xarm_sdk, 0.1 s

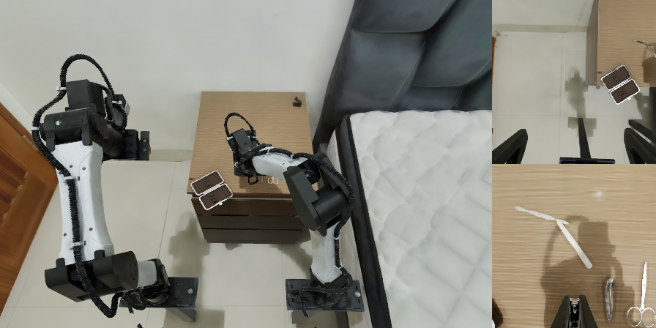R 398 -21 525, 49 1 -87, 1 -100 -1, 9. L 270 280 792, 47 2 -88, 3 -100 0, 94. Camera -157 -20 1374, 56 1 -83, 2 -100 0
right.set_servo_cartesian([398.1, -20.6, 524.6, -179.6, -29.6, 0.1])
right.set_gripper_position(85)
left.set_servo_cartesian([269.7, 280.4, 792.5, -179.7, -28.1, 1.5])
left.set_gripper_position(850)

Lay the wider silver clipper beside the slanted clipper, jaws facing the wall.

right.set_servo_cartesian([396.4, -23.1, 497.6, -180.7, -28.9, 0.1])
right.set_gripper_position(0)
left.set_servo_cartesian([269.6, 280.3, 792.6, -179.7, -28.1, 1.5])
